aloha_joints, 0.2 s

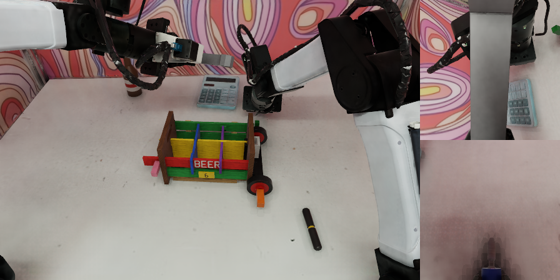R joints 20 129 86 -6 19 21, 545 -169 15, 69 -11 -72, -15 -99 1, 13. L joints -26 97 80 -14 27 87, 409 18 236, 47 -75 -48, -52 20 -83, 20. Camera -127 -34 495, 74 2 -68, 0 -100 -3
[-0.460, 1.697, 1.388, -0.251, 0.474, 1.522, 0.21, 0.347, 2.256, 1.508, -0.105, 0.337, 0.364, 0.14]

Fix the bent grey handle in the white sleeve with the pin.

[-0.460, 1.697, 1.388, -0.251, 0.474, 1.522, 0.00, 0.327, 2.051, 1.366, -0.107, 0.256, 0.268, 0.00]
